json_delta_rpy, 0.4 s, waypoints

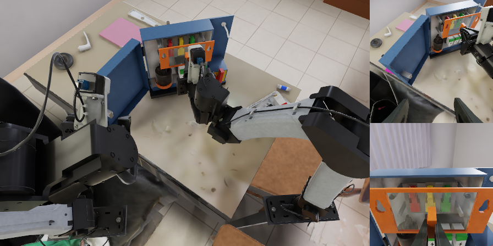R 393 5 212, 98 17 1, 17 -98 0, 10. L 161 175 303, 81 -15 -57, -17 -98 1, 60. Camera -60 53 693, 46 -5 -88, -6 -100 2

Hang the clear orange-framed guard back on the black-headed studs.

{"right": {"position": {"x": 14.7, "y": 4.0, "z": -3.3}, "rotation": {"roll": -0.3, "pitch": 0.2, "yaw": 0.4}, "grip": 0.00}, "left": {"position": {"x": 0.0, "y": 0.1, "z": -0.1}}}
